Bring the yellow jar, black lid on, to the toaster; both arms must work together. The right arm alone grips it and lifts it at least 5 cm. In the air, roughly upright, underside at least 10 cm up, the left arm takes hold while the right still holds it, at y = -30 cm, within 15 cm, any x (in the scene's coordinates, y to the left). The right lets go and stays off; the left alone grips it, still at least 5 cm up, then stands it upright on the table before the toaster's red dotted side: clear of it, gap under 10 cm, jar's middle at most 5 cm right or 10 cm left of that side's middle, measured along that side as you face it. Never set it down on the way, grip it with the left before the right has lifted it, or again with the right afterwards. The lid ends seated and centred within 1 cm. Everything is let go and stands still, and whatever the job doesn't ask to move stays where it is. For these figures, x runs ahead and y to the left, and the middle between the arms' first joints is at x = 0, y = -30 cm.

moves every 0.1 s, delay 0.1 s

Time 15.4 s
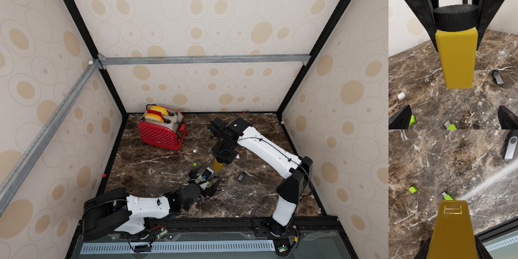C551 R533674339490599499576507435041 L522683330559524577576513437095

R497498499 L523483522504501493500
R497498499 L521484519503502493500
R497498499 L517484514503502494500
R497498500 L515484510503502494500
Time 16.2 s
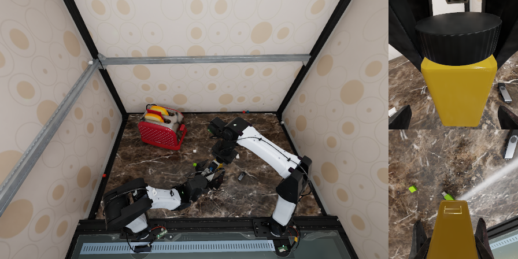C551 R533674339490600498576506435041 L529683338559522577577512438095

R497498500 L506487503502501496500
R497498499 L506487503502501496500
R497498500 L506487503502501496500
R497498500 L505487503502500496500
R497498500 L505487503502500496500
R497498499 L505487503502500496500
R497498500 L506487503502500496500
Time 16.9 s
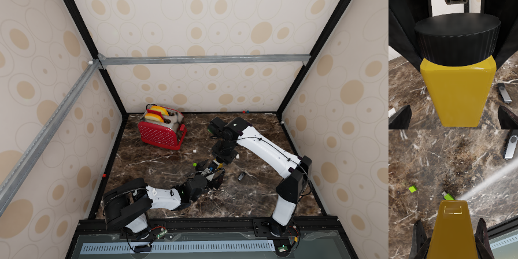C551 R533674339490600498576506435041 L529683338560522577577512437095

R497498499 L506487503502501496500
R498498500 L505488502502501497500
R498498500 L503491502502500498500
R498499500 L503492502
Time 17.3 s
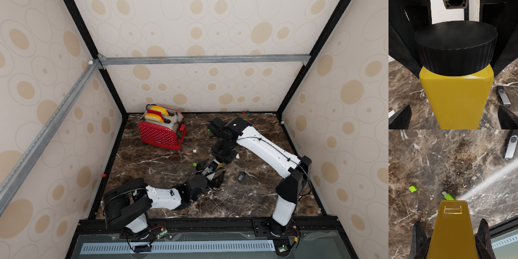C551 R533673339490600498576507435041 L529682339560520577577511437095

R498499499 L503492502
R498499499 L503492502
R498499500 L504492502
R498499500 L504492501
R498499500 L503493501
R498499499 L502495501
R498499500 L502495501
R498499500 L502495501
R498499500 L502495501
R498499500 L502495501
R498499500 L502495501501501498460
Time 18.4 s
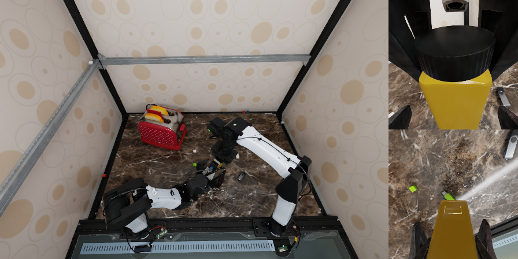C551 R532673339490600498576506435041 L530681339560520577577511437095

R498499499 L502495501501501498460
L501497501501500499460
L501498501500500499460
L501499500500500500460
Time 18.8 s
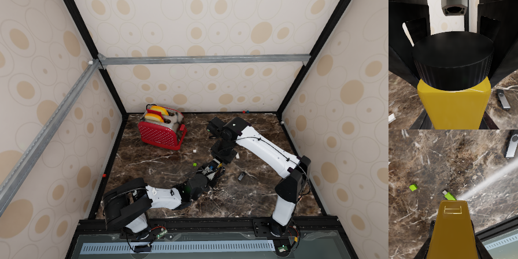C551 R532673339490599498577507436041 L530680339561518577577511437044

L501499501500500500460
L501499501500500500460
L501499501500500500460
hold
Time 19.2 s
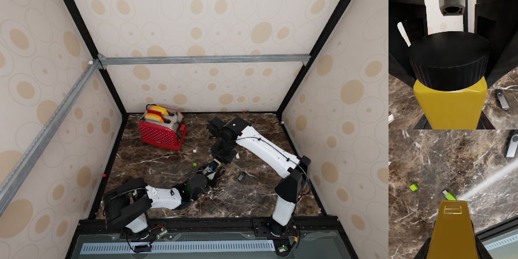C551 R532673339490600499577507436041 L530680339561518577577510437042

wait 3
R501501500500500500540
R501501500500500500540
R501501500500500500540
R500501500500500500508 L498503500
L498503499
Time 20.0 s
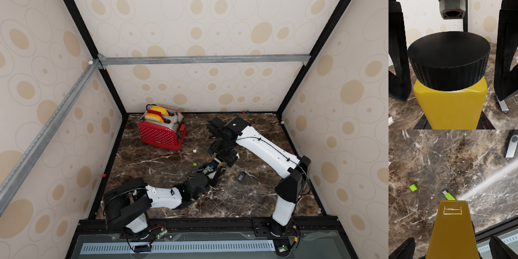C551 R532673339490600499577507436083 L531679339561518577577510437042

L498503499
L498502499
L498502499
L499502499
L499502499
R507501508 L499502499
R515501517 L498502499
R528500527501499499500 L488502499
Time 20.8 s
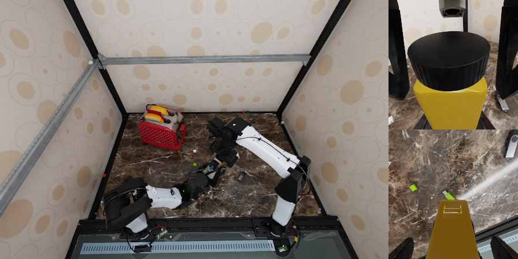C551 R532673339490600499577507436084 L531679339561518577577510437042

R538500535502497499500 L478502500
R547499528505492498500 L458506509499499499490
R552498518508487496500 L444505517498500498490
R545498507509486496500 L438504523498501496490
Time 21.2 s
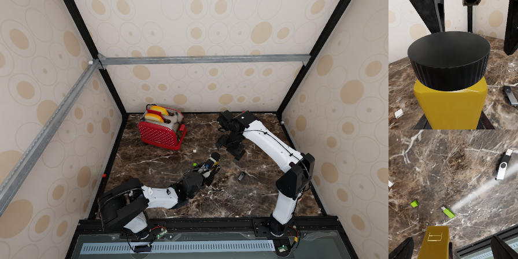C551 R544675348492600499576505436084 L522682342558520579578511439042

R536492504510486497500 L441503523499503495490
R523489506511489499500 L447505518499506495490
R516491506509491500500 L451505515499508495490
R511494505506494500500 L452503513500509495490
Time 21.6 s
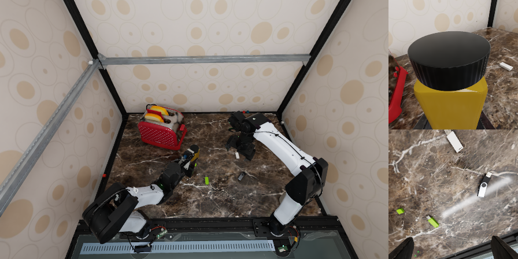C551 R555674348496600503583505444084 L498686355552523582584506445042

R507495505505497500500 L453501512502509495490
R505495505504498501500 L454503510503509495490
R504494504504499501500 L455508509502509496490
R504494504504499501500 L454513507501508497490
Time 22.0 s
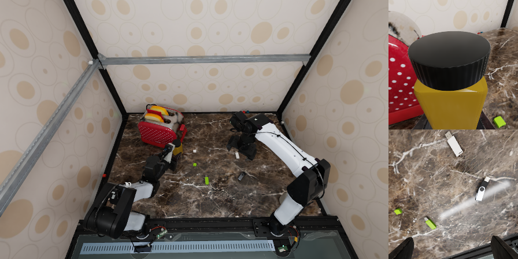C551 R556675349496600505584506447084 L477688364550522584586501448042

R504494503504499501500 L454511507502507498490
R504494503504499501500 L454507508505506499490
R504494503504499501500 L454504510507505499490
R504494503504499501500 L452505511507504500490
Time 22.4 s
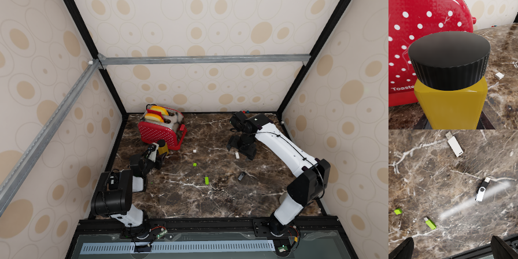C551 R556675349496600505585506447084 L456696368548525584588496452041

R504494503504499501500 L452507510507503500490
R504494503503500501500 L463512507506504501490
R503495503 L475517504506505501490
R503496503 L492519500505506501490
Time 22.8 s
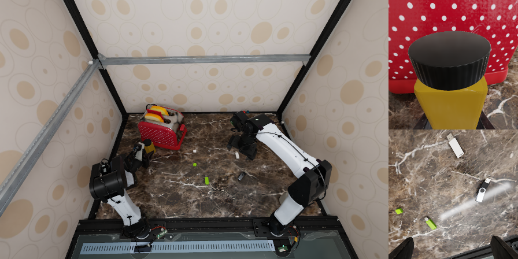C551 R556674349496600506585507448084 L436702373543523587590496456041

R503496502 L500518498505506501490
R502496502 L505512498506505502490
R502496502 L504507498506504502490
R503496502 L504504499506503502490
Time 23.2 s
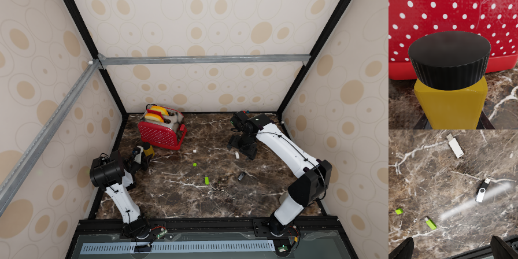C551 R556674349496600506585507448084 L434710373546522586589496454041

R503496502 L504504498504503501490
R502496502 L504505497502503500490
R502496502 L505506496
R503496502 L505506495
